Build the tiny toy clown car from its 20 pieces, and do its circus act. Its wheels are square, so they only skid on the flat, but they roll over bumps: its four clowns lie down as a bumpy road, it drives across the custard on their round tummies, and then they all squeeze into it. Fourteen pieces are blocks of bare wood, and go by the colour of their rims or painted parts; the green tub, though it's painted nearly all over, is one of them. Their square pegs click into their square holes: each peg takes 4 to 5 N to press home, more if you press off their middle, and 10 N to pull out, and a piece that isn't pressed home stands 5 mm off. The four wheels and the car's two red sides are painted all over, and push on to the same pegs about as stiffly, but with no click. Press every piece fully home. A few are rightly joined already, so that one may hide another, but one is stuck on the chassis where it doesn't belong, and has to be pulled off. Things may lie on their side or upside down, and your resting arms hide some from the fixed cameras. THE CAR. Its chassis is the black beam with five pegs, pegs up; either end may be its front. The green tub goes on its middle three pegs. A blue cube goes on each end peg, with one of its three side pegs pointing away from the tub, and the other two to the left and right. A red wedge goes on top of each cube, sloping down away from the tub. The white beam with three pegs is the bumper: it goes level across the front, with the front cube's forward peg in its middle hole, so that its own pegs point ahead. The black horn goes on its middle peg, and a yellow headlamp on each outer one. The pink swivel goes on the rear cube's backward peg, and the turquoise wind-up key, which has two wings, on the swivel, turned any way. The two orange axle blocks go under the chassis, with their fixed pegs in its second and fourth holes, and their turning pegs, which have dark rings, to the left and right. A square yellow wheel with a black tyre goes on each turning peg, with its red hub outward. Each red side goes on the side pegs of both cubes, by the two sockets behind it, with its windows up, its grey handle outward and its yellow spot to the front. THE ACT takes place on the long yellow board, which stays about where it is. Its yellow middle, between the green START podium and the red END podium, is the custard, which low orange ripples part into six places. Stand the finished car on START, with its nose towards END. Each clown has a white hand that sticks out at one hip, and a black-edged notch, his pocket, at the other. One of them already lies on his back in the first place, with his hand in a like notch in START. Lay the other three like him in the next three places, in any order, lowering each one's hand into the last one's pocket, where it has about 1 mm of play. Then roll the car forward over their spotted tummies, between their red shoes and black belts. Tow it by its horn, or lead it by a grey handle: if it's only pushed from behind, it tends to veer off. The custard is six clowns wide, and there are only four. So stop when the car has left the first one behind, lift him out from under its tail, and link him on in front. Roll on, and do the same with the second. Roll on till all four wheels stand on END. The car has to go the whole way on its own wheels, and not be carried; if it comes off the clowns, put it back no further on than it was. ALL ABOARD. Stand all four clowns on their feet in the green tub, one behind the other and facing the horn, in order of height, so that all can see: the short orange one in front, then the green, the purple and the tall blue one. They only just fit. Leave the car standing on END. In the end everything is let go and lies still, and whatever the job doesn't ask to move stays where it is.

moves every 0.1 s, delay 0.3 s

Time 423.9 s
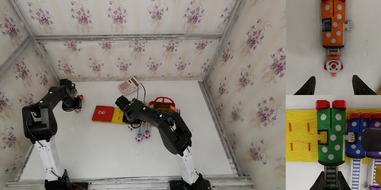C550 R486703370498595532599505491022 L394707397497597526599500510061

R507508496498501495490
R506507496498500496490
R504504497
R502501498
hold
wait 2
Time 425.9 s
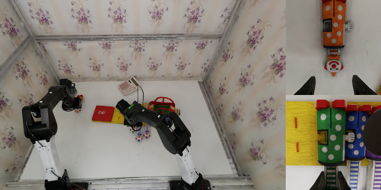C550 R489708369503595532600500491022 L393707397497596526599500511061

R497490504501501505490
R497490504501501504490
R497490504501501504490
R497490504501501504490
R497490504501501504490
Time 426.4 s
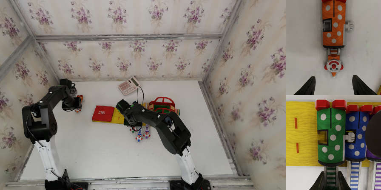C550 R489709369503594533600500491022 L393707397497596526599500511061

R497490504501501504490
R497490504501501504490
R497490503501501504490
R497490503501500504490
R497491503502500503490
R497491503502500503490
R497491503502500503490
R497491503502500502490
R497491503502500502490
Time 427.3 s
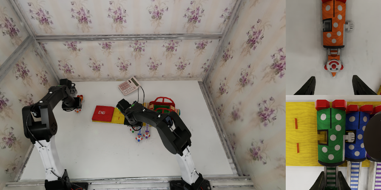C550 R489708369501595532600502491022 L393707397497596526599500511061

R497491503502500502490
R497491503502500502490
R497491503502500502490
R497491503502500502490
R497492503502500502490
R497493503
R498495502
R499498501
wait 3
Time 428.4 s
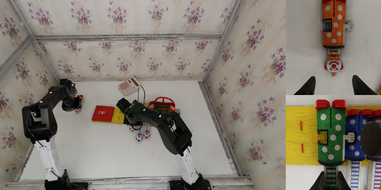C550 R488706370500594533599503491022 L393707397497596526599500511061

R500500500
R500503500499500500490
R501505499
R501508499499500498490
R501510498
R502512498498500497490
R502515498497500497490
R502517497497500497490
R503519497497500496490
R503522496496500496490
R503524496496500495490
R503524496496500495490
R503523496496500495490
R503521496496500496490
R503520497496500496490
R503520497496500496490
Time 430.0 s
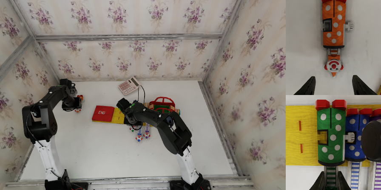C550 R488707370500595533599503490022 L393707397497596526599500511061

R503519497496500496490
R503520496496500496490
R503520496496500496490
R503520496496500496490
R503520496496500496490
R503520496496500496490
R503517496497500496490
R502511497498500498490
R501504498
R501503498
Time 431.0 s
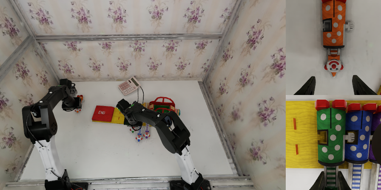C550 R489710370502595531600501490022 L393707397497596526599500511061

R501503498
R501503498
R501503498
R501503498
R501503498
R501503498
R501503498
R501503498
R501503498
R501503498
R501503498499500499514
R501503498499500499511
R501503498499500499510
R501502498
R501501498
hold
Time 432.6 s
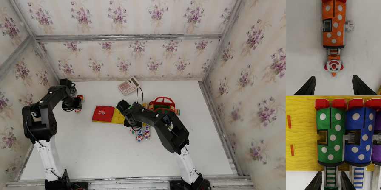C550 R489712370503595530600500491032 L393707397497596526599500511061

R500493495
R499486492
R498478491
R498470491
R498461491
R497452490503500502500
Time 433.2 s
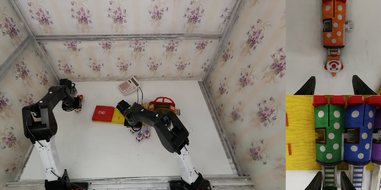C550 R489712368504596528600498491032 L393707397497596526599500511061

R505448491509500503520
R514448491515500502520
R527457492521500500511
R534467496525501499500
R535474502528501499500
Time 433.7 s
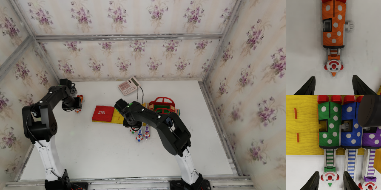C550 R490701364505595530600498492051 L393707397497596526599500511061

R532475507531500500500
R529473510533499501500
R528470511534499501500
R528468513535499502500
R530467513535500501500
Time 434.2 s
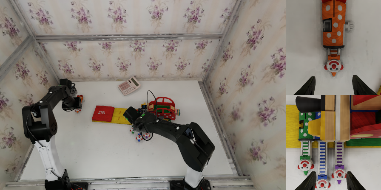C550 R507697358509585552599495491052 L393707397497596526599500511061

R529467513534500501500
R526467513532501501500
R518469513527501502500
R516470513524501503500
R514471511522501503500
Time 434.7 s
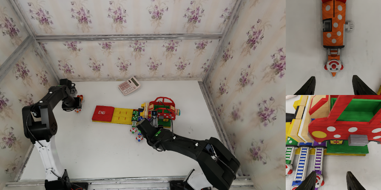C550 R520694356509564576600495492052 L393707397497596526599500511061

R514474509519501503500
R512475508517502502500
R510476508516502503500
R509479507514501503500
R508482509512501503500
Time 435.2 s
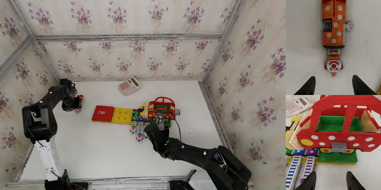C550 R525691357509551586600496492052 L393707397497596526599500511061

R506483511511501503500
R503484512509501503500
R501487508507501503500
R500490505506501502500
R500490504505500502500
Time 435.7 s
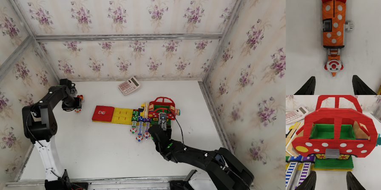C550 R528689360509542590600497491052 L393707397497596526599500511061

R500490503505500502500
R500490503505500502500
R501491503505501502500
R501491502504501502500
R501492502504501502500
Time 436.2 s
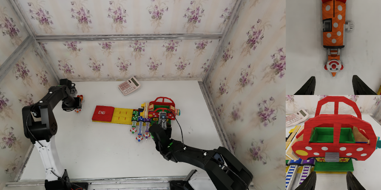C550 R528688361509541591600497491052 L393707397497596526599500511061

R501492502504501502500
R501492502504501502500
R501491502504501502500
R501492502504501502500
R501492502504501502500
R501492502504501502500
R502493502504501502500
R502493501503501501500
R502493501503501501500
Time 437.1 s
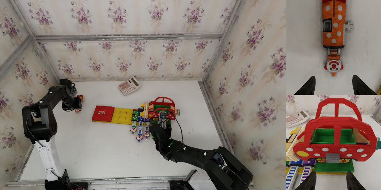C550 R528688361509541591600498491052 L393707397497596526599500511061

R502494501503501501500
R502494501503501501500
R502494501503501501500
R502494501503501501500
R502494501503501501500
R502494501
R502495501
R501496500
R501496500
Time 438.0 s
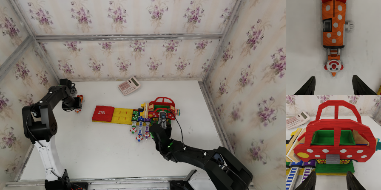C550 R528687361509539591600498491052 L393707397497596526599500511061

R501497500
R501497500
R501497500
R501497500 L501508502
R501497500 L501516504501501501500
R501497500 L501522505
R501497500 L500528503
R501497500 L500527500
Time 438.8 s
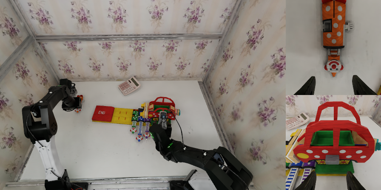C550 R528687361509539592600498491052 L393707398497596527599500511061

R500498501 L500524499
L500516498
L500512498
L501510496
L501510495
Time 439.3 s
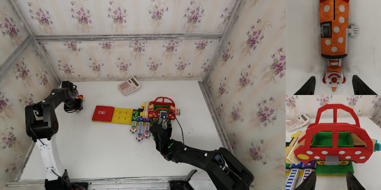C550 R528686361509538592600499491052 L393713400497596528599500511061

L501510494497500500460
L501510494497500500460
L501510494497500500460
L501510494497500500463
L501510494497500500463
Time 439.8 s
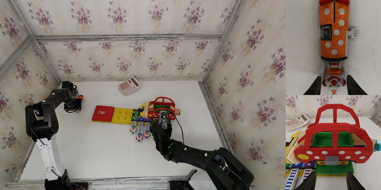C550 R528686361509538592600499491052 L393713400496596529599500511040

L501510494497500500463
L501507494497500500490
L501503494497500500490
L501491494497500500490
L501479493497500500490
L514471489497501500490
L528464486498503500467
L539466484500503500472
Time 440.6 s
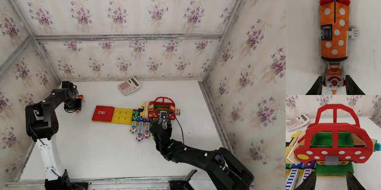C550 R528686361509538592600499491052 L393713400496596528599501511034

L545465484503503499472
L543470484504502499472
L539475484504501499490
L537479485504500500490
L537479487504500500490
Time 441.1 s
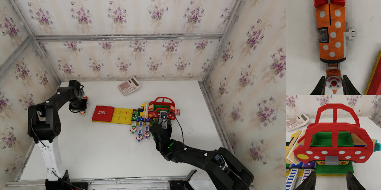C550 R528686361509538592600499491052 L406709394498597524600501505029

L538478489505500500490
L539476490506500499490
L549477487505502496490
L561479483504505493490
L572481481503509490490
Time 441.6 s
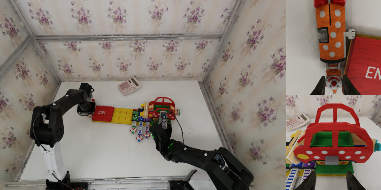C550 R528686361509538592600499491052 L418708388493597523600506504029

L577484478501511489490
L557484481502505493490
L539482485502500495490
L535481485502499497490
L538481484503500497490
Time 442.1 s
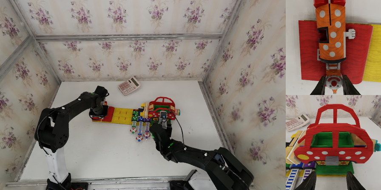C550 R528686361509538592600499491052 L443706381498597524600503494029

L542480482503501497490
L542480484503501497490
L540479486503500498490
L539479489503499498490
L537481492503499498490
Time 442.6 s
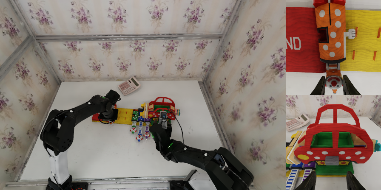C550 R528686361509538592600499491052 L457706374500597524600502491029

L531487493
L524493493501498501490
L518493495
L512492498502498501490
L510492500503498500490
